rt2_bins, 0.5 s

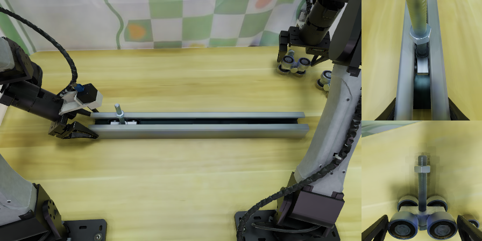R 434 -371 45, 9 -2 -100, -22 -98 0, 91. L 252 178 25, -3 -70 -71, -100 4 1, 55. Camera -87 -3 554, 54 -4 -84, -5 -100 2

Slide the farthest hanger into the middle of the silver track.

0 128 128 127 128 128 128 1 128 128 128 128 128 128 218
